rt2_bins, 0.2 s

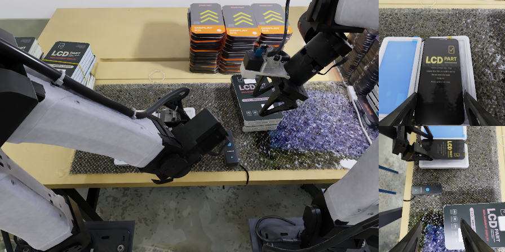R 282 -157 126, -3 54 -84, 100 3 -2, 57. L 235 45 36, 69 6 -72, 4 -100 -4, 70. Camera -103 16 547, 60 -2 -80, -2 -100 0

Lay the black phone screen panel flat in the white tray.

0 128 128 127 128 129 129 98 128 127 128 129 128 128 90
